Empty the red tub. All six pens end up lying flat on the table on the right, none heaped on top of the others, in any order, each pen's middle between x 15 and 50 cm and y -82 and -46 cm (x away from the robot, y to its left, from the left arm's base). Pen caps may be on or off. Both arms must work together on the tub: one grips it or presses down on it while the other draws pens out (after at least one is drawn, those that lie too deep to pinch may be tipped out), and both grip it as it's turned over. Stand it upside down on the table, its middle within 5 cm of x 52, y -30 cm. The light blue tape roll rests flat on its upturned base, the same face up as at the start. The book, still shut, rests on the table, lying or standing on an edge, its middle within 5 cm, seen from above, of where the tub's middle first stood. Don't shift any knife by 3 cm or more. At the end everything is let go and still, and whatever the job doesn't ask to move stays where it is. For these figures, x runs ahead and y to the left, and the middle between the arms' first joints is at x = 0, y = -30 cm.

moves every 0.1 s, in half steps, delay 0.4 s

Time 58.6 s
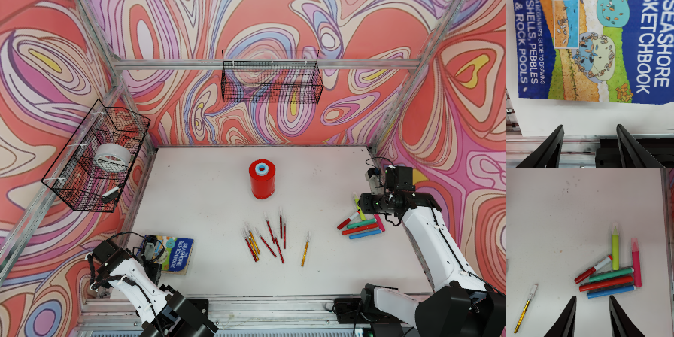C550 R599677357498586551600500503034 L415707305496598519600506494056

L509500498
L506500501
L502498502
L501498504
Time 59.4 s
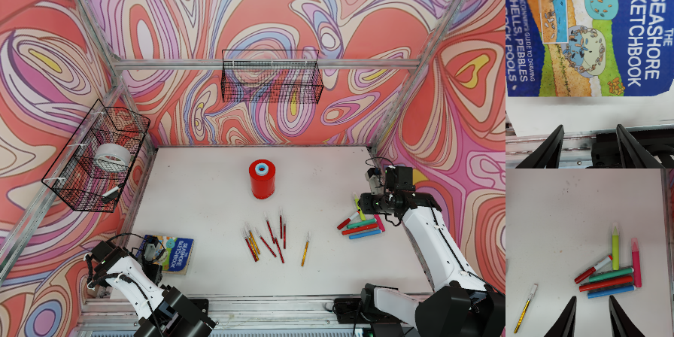C550 R599677357498586551600500503034 L417707304501599516600501491056

hold
L498524502
L498546502
L502562498
L502566498
L499550516
L496536532
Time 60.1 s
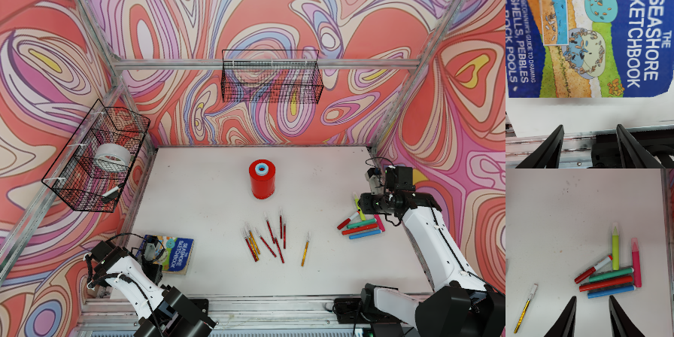C550 R599677357498586551600500503034 L417708305501599517600501491056

L495524554514508503522
L497516567522514500522
L504512582533520496518
L511506602542526494507
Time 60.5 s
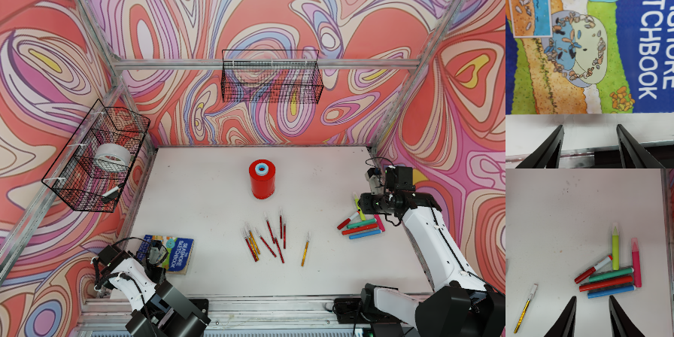C550 R599677357498586551600500503034 L418716305503599516599499490056

L518502616549528491500
L522496625553530490500
L530494628553526488500
L535490631552524486500
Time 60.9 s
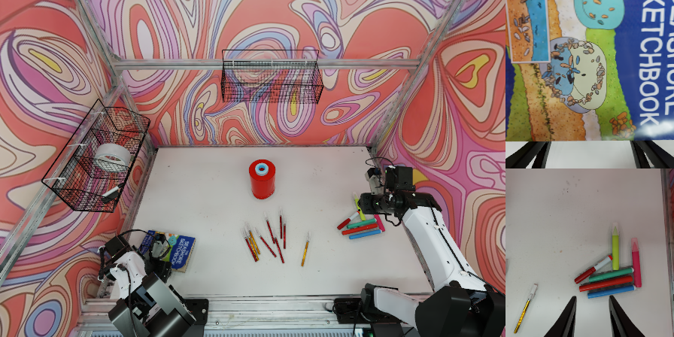C550 R599677357498586551600500503034 L418718314506597522598498482082

L540488630547520487500
L540484630543516488500
L542484627532514492500
L543486623522512494500
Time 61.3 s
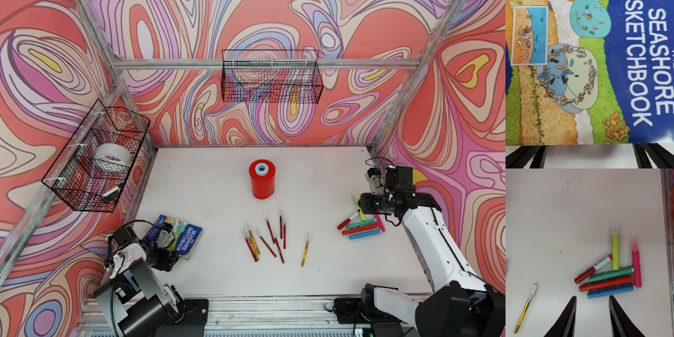C550 R599677357498586551600500503034 L422719329517591538594497467084

L544486619508508500500
L542488616497506506500
L541488614494502511500
L538494605491500513500
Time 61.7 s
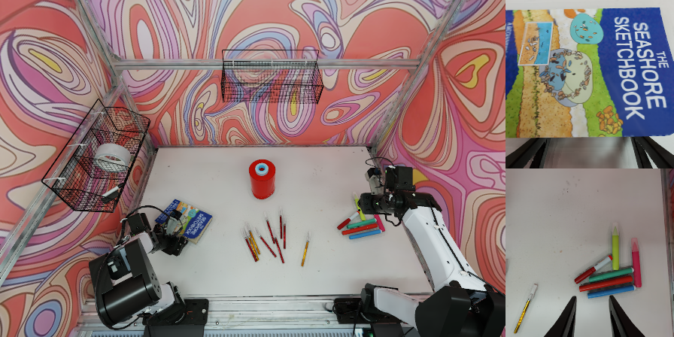C550 R599677357498586551600500503034 L429719346526583549589498455084

L539502593492498509500
L540506587493498507500
L542506586497498504500
L544506586499500504500
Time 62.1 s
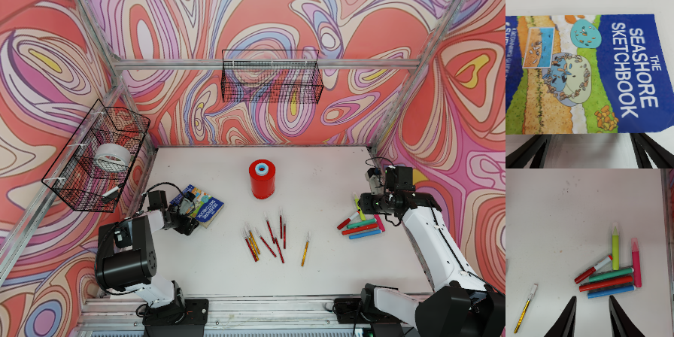C550 R599677357498586551600500503034 L438717365530584545585498447084

L547504585
L548504587502500502500
L542504576
L534504564502500502500
